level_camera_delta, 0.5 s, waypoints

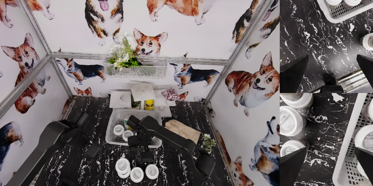R 38 757 291, -5 100 -6, -14 5 99, 83. L -233 650 262, 11 97 22, 88 1 -48, 82. Camera 893, 2 72 69, 100 -3 0

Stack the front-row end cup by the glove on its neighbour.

R551530402504572494499 L500500500500500500499
